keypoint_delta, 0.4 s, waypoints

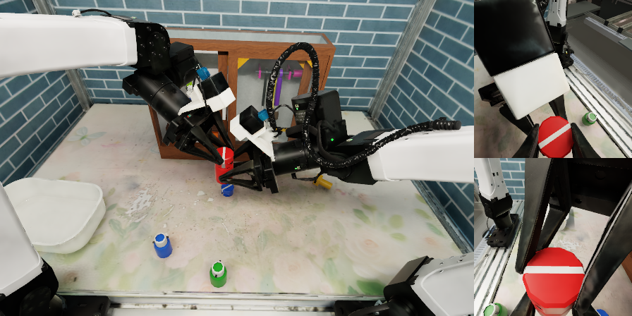R -10 327 319, -95 32 0, -1 -2 100, 34. L -17 283 320, 74 51 -45, -51 -1 -86, 33. Camera 522, 2 68 74, 100 -3 0

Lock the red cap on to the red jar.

R500500501500500533500501465 L500508500494499490507499511
